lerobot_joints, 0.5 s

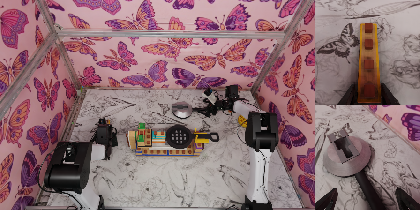R joints -3 139 105 -22 -46 -47, 568 -204 53, 42 71 -56, 87 -50 0, 89. L joints -2 96 32 18 -11 -11, 373 327 14, 68 18 -71, 25 -97 0, 40. Camera -116 71 879, 64 -1 -77, 0 -100 1
{"right_j1.pos": -2.7, "right_j2.pos": 138.8, "right_j3.pos": 104.8, "right_j4.pos": -21.7, "right_j5.pos": -46.1, "right_j6.pos": -46.8, "right_grip.pos": 94, "left_j1.pos": -1.7, "left_j2.pos": 96.0, "left_j3.pos": 31.5, "left_j4.pos": 17.9, "left_j5.pos": -11.3, "left_j6.pos": -11.4, "left_grip.pos": 42}

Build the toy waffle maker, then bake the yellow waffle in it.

{"right_j1.pos": -1.0, "right_j2.pos": 141.6, "right_j3.pos": 105.1, "right_j4.pos": -17.1, "right_j5.pos": -44.5, "right_j6.pos": -44.7, "right_grip.pos": 96, "left_j1.pos": -1.8, "left_j2.pos": 95.9, "left_j3.pos": 31.4, "left_j4.pos": 18.4, "left_j5.pos": -11.2, "left_j6.pos": -11.2, "left_grip.pos": 18}
